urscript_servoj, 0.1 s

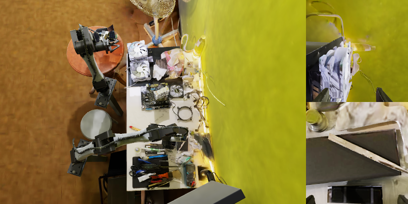R joints 30 137 112 -33 13 20, 522 44 40, 55 7 -83, 13 -99 0, 91. L joints 124 115 57 -63 85 30, -9 538 103, 85 52 -7, 5 5 100, 53. Camera 437 -119 1255, -9 28 -96, 96 29 0
servoj([0.5315, 2.3931, 1.9508, -0.5843, 0.2214, 0.3424]) # right
rq_move(5) # right
servoj([2.1576, 2.0079, 1.0009, -1.0916, 1.4902, 0.5171]) # left
rq_move(110) # left

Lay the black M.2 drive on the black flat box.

servoj([0.5304, 2.4099, 1.9628, -0.5928, 0.2175, 0.3411]) # right
rq_move(3) # right
servoj([2.1576, 2.0079, 1.0009, -1.0881, 1.4902, 0.5137]) # left
rq_move(106) # left
